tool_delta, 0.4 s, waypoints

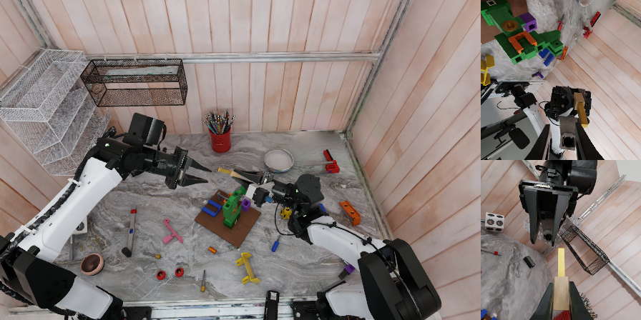R -10 567 409, -93 -16 34, 35 -71 61, 14. L -98 555 401, 83 54 11, 33 -64 70, 24. Camera 858, 0 77 63, 100 1 0

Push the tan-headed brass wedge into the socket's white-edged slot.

R494492499505499504486 L493513492495499507499
